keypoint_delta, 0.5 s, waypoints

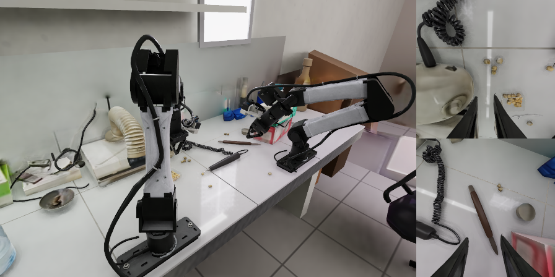R 193 452 887, -52 78 33, 47 -6 88, 49. L -117 454 745, -1 100 10, 65 8 -76, 24. Camera 519, 1 48 88, 100 -2 0

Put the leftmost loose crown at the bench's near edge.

R500500500502500504498500496 L513509509499499497509502493
